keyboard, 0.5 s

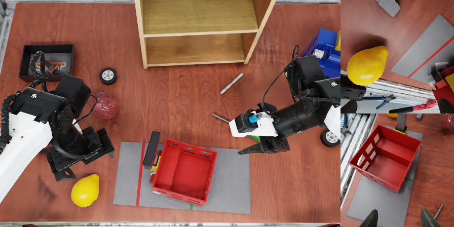R 159 674 209, -70 70 -13, -18 -1 98, 50. L -180 728 165, 20 96 -19, 87 -8 49, 94. Camera 855, 0 93 37, 100 0 0

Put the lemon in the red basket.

L> a14 f21 s30 i4 e6 j4
